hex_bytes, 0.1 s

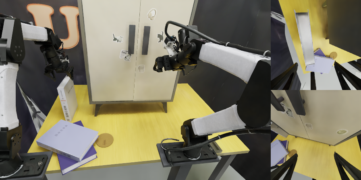R 153 257 650, -32 59 74, 92 1 39, 91. L -372 389 718, 15 97 20, 99 -15 -2, 92. Camera 683, 4 52 85, 100 -7 0

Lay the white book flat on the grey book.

8008008008008008000028108048268107F47F3000
